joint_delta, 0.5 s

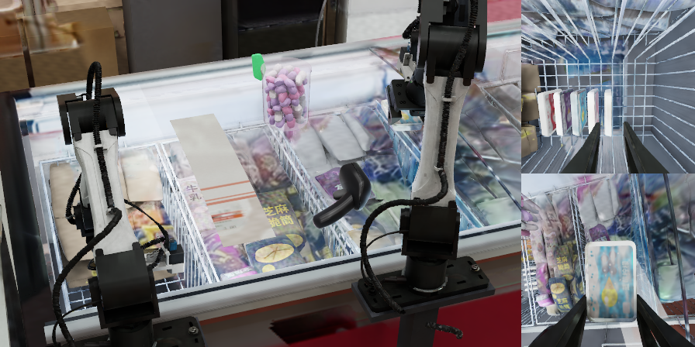R joints -26 106 69 -28 -12 -14, 396 -385 481, 45 0 -89, -15 -99 -8, 60. L joints -1 151 67 -7 20 89, 335 166 207, -1 -34 -94, -100 0 1, 30. Camera -874 312 1351, 78 -25 -58, -30 -95 0

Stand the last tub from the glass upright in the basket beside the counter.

R573400411537455630497 L501334462396502501501
